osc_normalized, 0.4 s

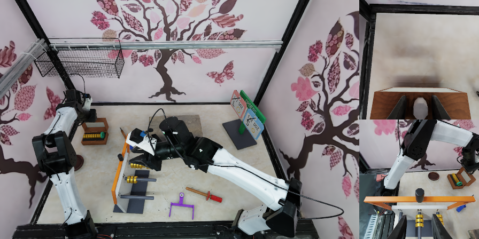R 178 89 342, 6 92 -39, 100 -7 0, 34. L 549 415 111, 52 2 -85, 3 -100 -1, 33. Camera -124 -51 889, 64 -2 -77, -2 -100 0

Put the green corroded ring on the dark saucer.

[0.000, 0.000, 0.000, 0.000, 0.000, 0.000, 0.27, -0.139, -0.047, 0.128, 0.095, 0.065, -0.288, -0.01]
